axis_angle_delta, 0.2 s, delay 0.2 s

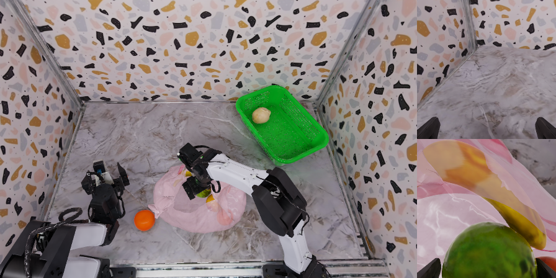R 296 -7 44, 11 7 -99, 52 -86 0, 93. L 332 335 122, 91 37 -18, 36 -93 -9, 94. Camera -82 -14 924, 56 -2 -83, -2 -100 1

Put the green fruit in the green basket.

right position: 0.2 0.2 -1.4; rotation: -0.92 0.37 -0.11 0.6; gripper: 5.1
left position: 0.0 0.0 0.0
